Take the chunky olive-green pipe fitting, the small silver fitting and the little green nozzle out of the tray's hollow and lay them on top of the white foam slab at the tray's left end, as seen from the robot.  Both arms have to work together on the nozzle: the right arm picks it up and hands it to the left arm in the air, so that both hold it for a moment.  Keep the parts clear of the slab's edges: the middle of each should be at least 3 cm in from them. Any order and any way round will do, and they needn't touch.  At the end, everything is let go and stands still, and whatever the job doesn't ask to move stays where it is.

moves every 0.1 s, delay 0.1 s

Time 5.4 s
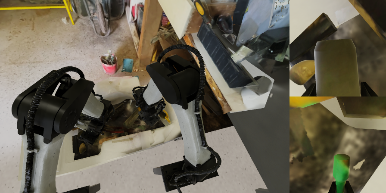C560 R527688312515599497566488426010 L450683288464592484533529590054

R500500500500500500504
hold
hold
hold
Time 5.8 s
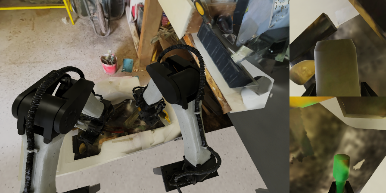C560 R527688312515599497566488426010 L450683288464592484533529590054

R499486500504500502500 L500486501506500498500
R499471501507500505500 L501471503511500496500
R493448502513498511500 L501448503517501494500
R482428512519497518500 L503431508522501493500
R458423524524491528500 L506425516523515490500
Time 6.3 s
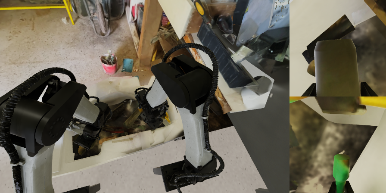C560 R530680308513599499567491426010 L449674282465593489533524591054

R442428526525485535500 L506426515519528490500
R427444518522477538500 L483438515513537497500
R418453511519472539500 L461448516508539503500
R412460506517468539500 L432472511497534510500
